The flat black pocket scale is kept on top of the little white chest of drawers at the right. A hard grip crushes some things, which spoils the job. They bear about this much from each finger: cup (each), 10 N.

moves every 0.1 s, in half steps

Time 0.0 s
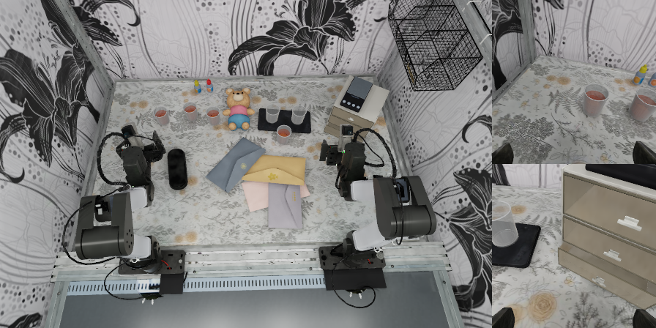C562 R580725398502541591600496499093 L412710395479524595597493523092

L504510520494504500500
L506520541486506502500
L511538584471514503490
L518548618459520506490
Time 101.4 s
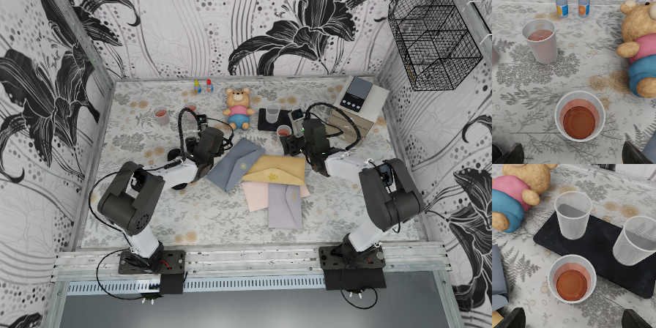C562 R539723404467559574592502540076 L464725402490559580599503511076

L503560544500502500496
L502572553
L499562556501502497495
L501548554505502496500
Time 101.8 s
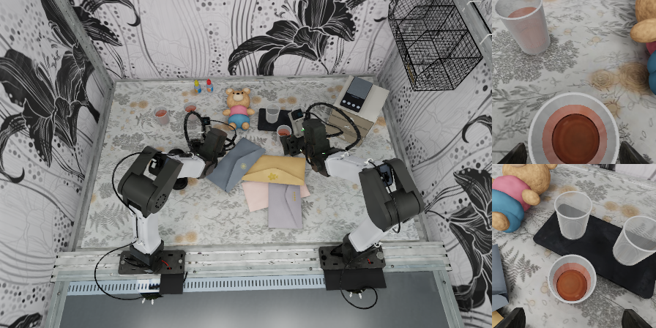C562 R539723404467559574592502540076 L464738409488561578599505512071

L503520538505504496500
L503502523505504496500
L500494511503504497487
L499496507501504497487
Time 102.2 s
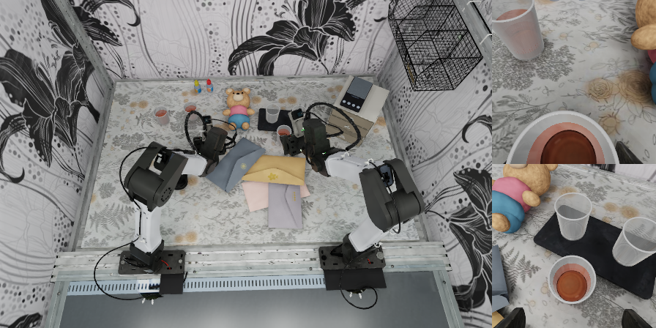C562 R539722404467559574592502540076 L465739412489559580599503512065

L495500504499504498493
L495502504
L496502502
hold
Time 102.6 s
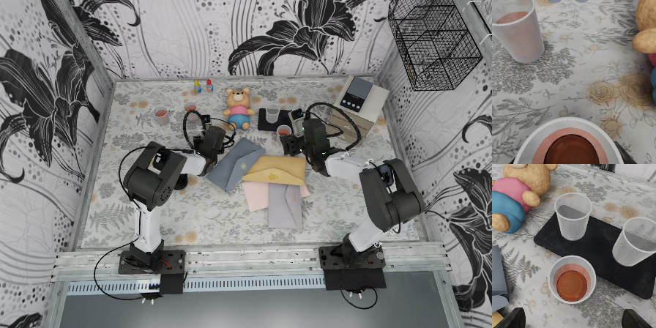C562 R539722404467559574592502540076 L464739413490559580599502511058

L501502497498502501490
L499502498500502500490
L499500498500500500494
hold
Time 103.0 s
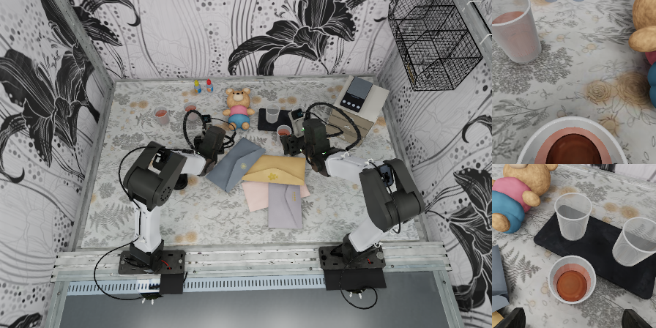C562 R539722404467559574592502540076 L465739413491559580600502509049

L497502497
hold
L497482497
L497464497
L497430503500502500500
L500396511500506500500
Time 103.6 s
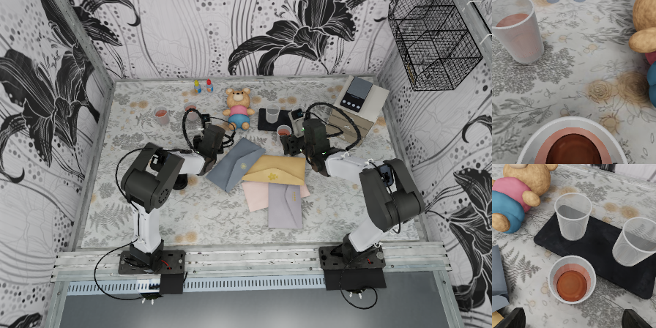C562 R539722404467559574592502540076 L464736413491560579600503509049

L506388530502518499500
L510400541502528499500
L514436550496544502500
L518462555493554505500
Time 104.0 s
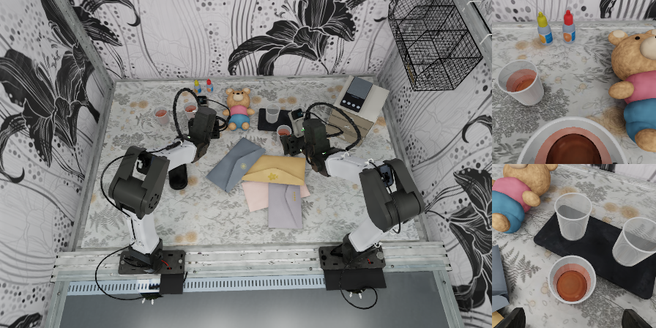C562 R539722404467559574592502540076 L464721421501557582600500498049

L527488565493564505500
L535516570495570504500
L537566565493572503500
L541592557493572503500
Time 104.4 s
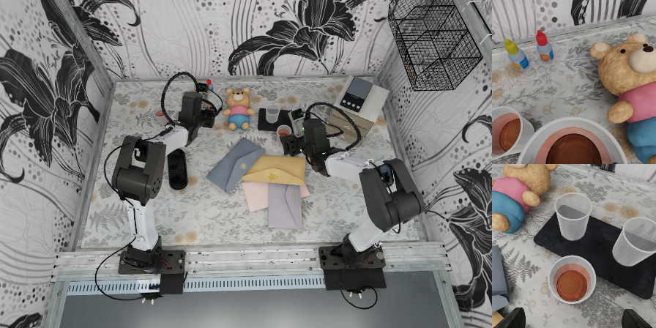C562 R539722404467559574592502540076 L464724433522560577596501471049

L541590542498558501500
L538572530504546498500
L535538518509532496500
L529516518511520495500
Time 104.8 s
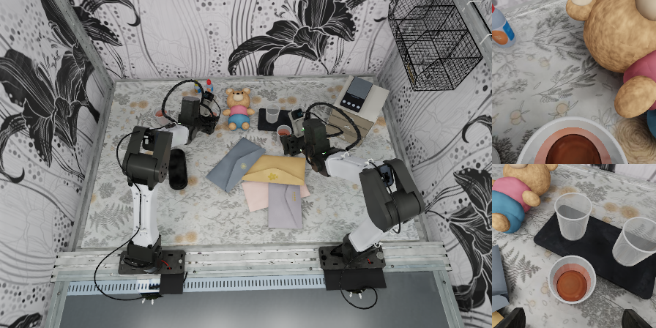C562 R539722404467559574592502540076 L467739436536563568588500453049

L519498516511512495500
L513496512507508495500
L512496508505506496500
L509498507503506497500
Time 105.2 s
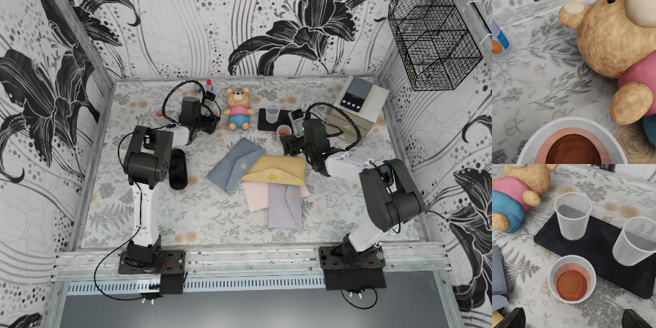C562 R539722404467559574592502540076 L468739437539561569587501451049

L509498507
L508500508
L507498506
L504496505
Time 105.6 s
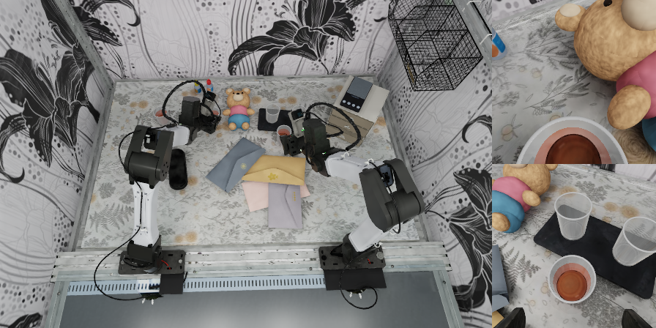C562 R539722404467559574592502540076 L469739438540560569586500449049

L503498503
hold
hold
hold
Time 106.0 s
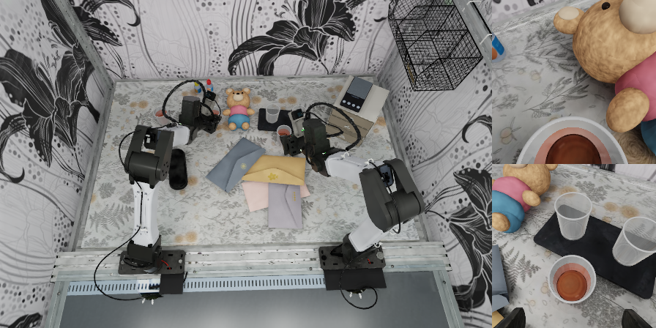C562 R539722404467559574592502540076 L469739438541560569586500449049

hold
R495520513 L500500500500498500527
R488538524 L500498500500498500527
R479566543 L500500500500498500515
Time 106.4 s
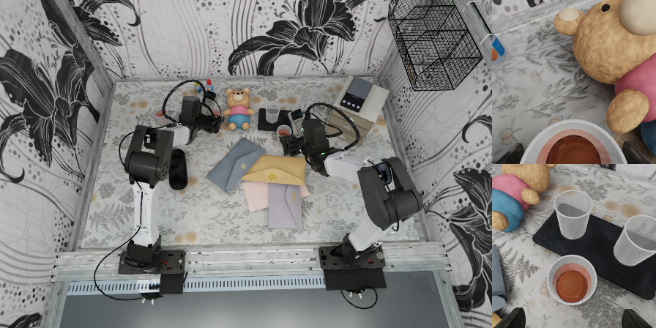C562 R539725405467560573592502540076 L469739438541560569586500449075

R472584559
R468570565505500502494 L494482492
R467544566510500504495 L491464484
R472510553515500505500 L481426469
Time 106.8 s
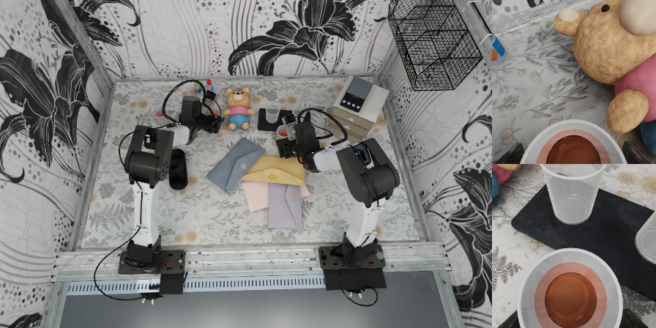C562 R536740411469564570592502540071 L469738438541560569586500449075

R479492539515500505500 L472388453
R485488526510500504486 L466376443
R489492520508500503486 L466388438500498500500
R488496518505500502492 L471450434494498502500
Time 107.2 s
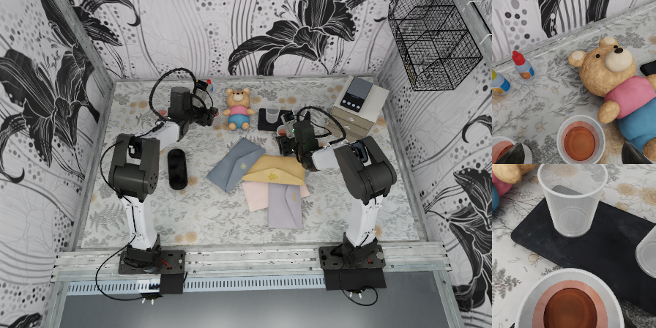C562 R535739413468561572592502540058 L464718433540555573587502451075

R490496517505500502500 L474506431488498503500
R493500514 L482532447486498503500
R496504506 L489524463490500502500
R498506501500500500491 L494500481
